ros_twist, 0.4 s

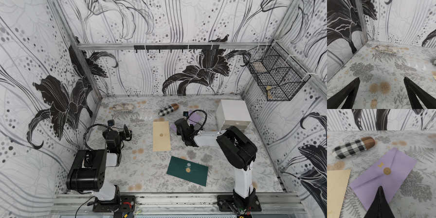R 426 -71 53, 81 -4 -59, -5 -100 0, 0. L 380 346 104, 93 20 -30, 22 -98 3, 92. Camera -131 52 892, 64 1 -77, 0 -100 -2

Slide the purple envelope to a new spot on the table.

right_twist: {linear: {x: 0.012, y: 0.022, z: -0.014}, angular: {x: -0.01, y: -0.01, z: 0.03}}
right_gripper: {position: 0.000}
left_twist: {linear: {x: 0.000, y: 0.000, z: 0.000}, angular: {x: 0.00, y: 0.00, z: 0.00}}
left_gripper: {position: 0.092}
